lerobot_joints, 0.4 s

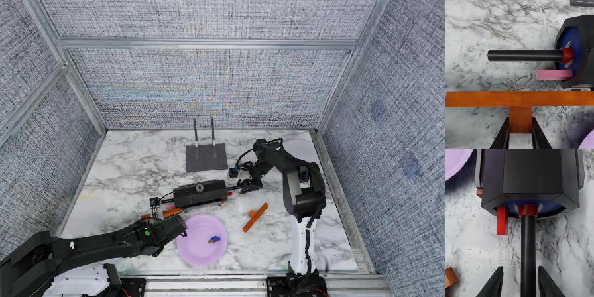R joints 11 122 91 -62 -35 -92, 364 -137 51, -15 55 -82, 98 21 -3, 39. L joints -57 74 31 -30 -40 -62, 215 174 56, 67 16 -72, 22 -98 -1, 22. Camera -126 -51 887, 65 -1 -76, -1 -100 1
{"right_j1.pos": 11.3, "right_j2.pos": 122.3, "right_j3.pos": 90.8, "right_j4.pos": -61.8, "right_j5.pos": -35.1, "right_j6.pos": -91.9, "right_grip.pos": 41, "left_j1.pos": -56.9, "left_j2.pos": 73.6, "left_j3.pos": 31.1, "left_j4.pos": -30.1, "left_j5.pos": -40.1, "left_j6.pos": -62.4, "left_grip.pos": 23}

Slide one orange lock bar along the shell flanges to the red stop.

{"right_j1.pos": 12.0, "right_j2.pos": 122.4, "right_j3.pos": 90.2, "right_j4.pos": -58.9, "right_j5.pos": -35.3, "right_j6.pos": -91.0, "right_grip.pos": 41, "left_j1.pos": -57.0, "left_j2.pos": 74.9, "left_j3.pos": 31.5, "left_j4.pos": -28.6, "left_j5.pos": -40.2, "left_j6.pos": -62.3, "left_grip.pos": 0}
